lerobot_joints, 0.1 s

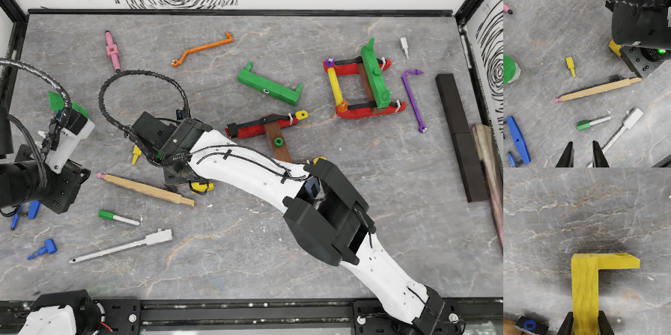R joints 57 139 118 -59 10 47, 302 114 32, 23 6 -97, 16 -99 -2, 18. L joints 6 59 61 -66 18 33, 232 275 214, 44 -27 -85, -53 -85 0, 15. Camera -7 5 853, 36 -2 -93, -1 -100 2
{"right_j1.pos": 56.8, "right_j2.pos": 139.4, "right_j3.pos": 118.3, "right_j4.pos": -58.9, "right_j5.pos": 9.6, "right_j6.pos": 47.5, "right_grip.pos": 19, "left_j1.pos": 5.7, "left_j2.pos": 59.2, "left_j3.pos": 60.9, "left_j4.pos": -66.1, "left_j5.pos": 18.1, "left_j6.pos": 33.4, "left_grip.pos": 16}

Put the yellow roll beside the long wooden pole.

{"right_j1.pos": 56.8, "right_j2.pos": 139.9, "right_j3.pos": 118.1, "right_j4.pos": -58.2, "right_j5.pos": 11.4, "right_j6.pos": 48.1, "right_grip.pos": 5, "left_j1.pos": 5.5, "left_j2.pos": 59.1, "left_j3.pos": 60.7, "left_j4.pos": -65.4, "left_j5.pos": 18.1, "left_j6.pos": 33.3, "left_grip.pos": 16}
